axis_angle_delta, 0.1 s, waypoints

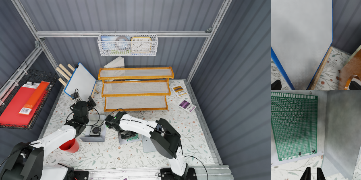R 223 -53 75, 16 -34 -93, 19 -91 37, 9. L 407 269 190, 92 29 -28, 35 -91 21, 92. Camera -79 -46 880, 63 -3 -77, -3 -100 1

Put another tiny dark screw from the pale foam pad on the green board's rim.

right position: -2.6 -4.4 6.0; rotation: 0.75 0.66 -0.04 4.8; gripper: 0.9
left position: 0.0 0.0 0.0
